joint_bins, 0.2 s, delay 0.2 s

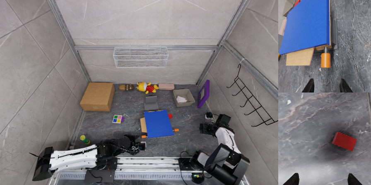R joints -37 66 33 -33 -10 -28, 218 -431 71, 43 -10 -90, -12 -99 5, 69. L joints -73 41 19 -15 -17 34, 120 67 127, 50 -65 -58, -80 -9 -59, 36. Camera -122 54 892, 65 1 -76, 1 -100 0

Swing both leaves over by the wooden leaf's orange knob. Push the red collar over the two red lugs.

128 130 129 130 131 134 191 128 128 128 128 128 128 98
